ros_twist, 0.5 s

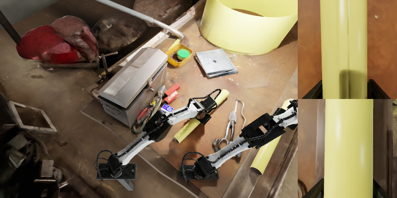R 271 -702 110, 36 -29 -89, -65 -76 -1, 69. L 335 -282 19, 29 -31 -90, -73 -68 0, 68. Camera -192 16 997, 56 3 -83, 2 -100 -3

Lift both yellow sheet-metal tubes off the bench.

right_twist: {linear: {x: 0.000, y: 0.001, z: 0.001}, angular: {x: -0.01, y: 0.00, z: 0.00}}
right_gripper: {position: 0.013}
left_twist: {linear: {x: 0.000, y: 0.000, z: 0.000}, angular: {x: 0.00, y: 0.01, z: 0.00}}
left_gripper: {position: 0.042}
